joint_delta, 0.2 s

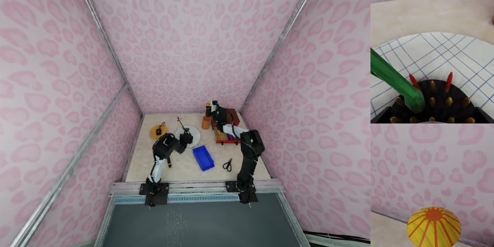R joints 17 111 76 34 -6 1, 566 -119 270, 92 38 -2, 38 -92 -3, 8. L joints -36 122 51 41 -18 -10, 439 57 21, 85 -22 -47, -25 -97 -1, 76. Camera -134 87 887, 64 -1 -77, -2 -100 -1

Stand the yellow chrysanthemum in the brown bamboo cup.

R492472473520496490499 L500500499510500500489
